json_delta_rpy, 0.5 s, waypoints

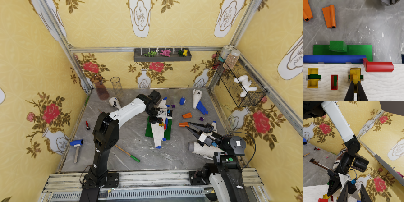R 169 -166 328, 48 87 15, 59 -44 68, 19. L 305 -50 136, -10 -49 -87, -98 19 1, 5. Camera -109 17 849, 64 -1 -77, -2 -100 0

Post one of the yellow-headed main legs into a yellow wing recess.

{"right": {"position": {"x": 0.0, "y": 0.0, "z": 0.1}}, "left": {"position": {"x": -0.8, "y": -0.8, "z": -0.4}, "rotation": {"roll": 0.0, "pitch": 0.0, "yaw": -0.6}, "grip": 0.00}}
